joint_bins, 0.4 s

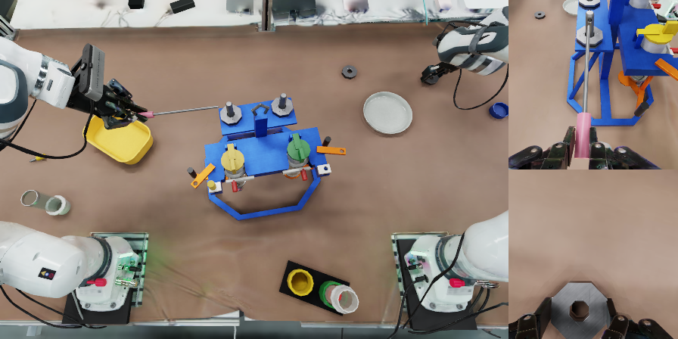R joints -9 43 -4 -97 12 150 -36, 694 -669 12, 17 5 -98, 25 -97 0, 58. L joints -17 -40 7 -155 -37 123 87, 347 335 336, 8 -61 -79, -99 -15 2, 16. Camera -14 30 934, 33 2 -94, 0 -100 -2

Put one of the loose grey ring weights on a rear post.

129 122 127 126 127 124 129 55 132 125 133 127 132 123 131 1
